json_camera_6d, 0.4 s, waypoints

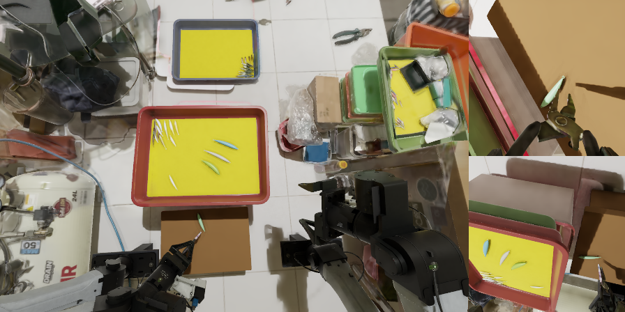R 173 120 503, -46 -6 89, 6 99 9, 92. L -145 287 608, 37 -25 89, -47 78 42, 64. Camera 912, 3 -17 -98
{"right": {"position": [0.173, 0.120, 0.503], "rotation": [0.888, -0.092, 0.451, 0.057, 0.994, 0.091], "gripper": 0.092}, "left": {"position": [-0.145, 0.287, 0.608], "rotation": [0.799, 0.578, -0.168, -0.474, 0.776, 0.416], "gripper": 0.064}}

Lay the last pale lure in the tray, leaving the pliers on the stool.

{"right": {"position": [0.173, 0.120, 0.503], "rotation": [0.888, -0.092, 0.451, 0.057, 0.994, 0.091], "gripper": 0.092}, "left": {"position": [-0.139, 0.283, 0.620], "rotation": [0.792, 0.591, -0.151, -0.483, 0.759, 0.436], "gripper": 0.063}}
